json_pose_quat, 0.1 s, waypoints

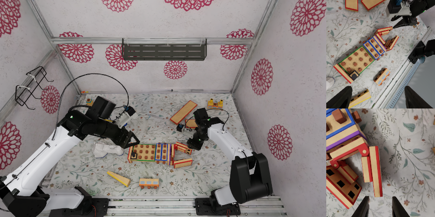R 272 -201 103, 14 26 -95, 87 -49 -1, 35. L 211 73 281, 15 -60 -78, -67 -64 36, 77. Camera -130 -65 890, 63 1 -77, 0 -100 -1
{"right": {"position": [0.272, -0.201, 0.103], "rotation": [0.079, -0.852, -0.501, -0.129], "gripper": 0.035}, "left": {"position": [0.211, 0.073, 0.281], "rotation": [0.271, 0.888, -0.323, 0.185], "gripper": 0.077}}

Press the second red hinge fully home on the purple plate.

{"right": {"position": [0.265, -0.186, 0.110], "rotation": [0.098, -0.889, -0.435, -0.103], "gripper": 0.040}, "left": {"position": [0.211, 0.073, 0.280], "rotation": [0.271, 0.888, -0.323, 0.184], "gripper": 0.078}}
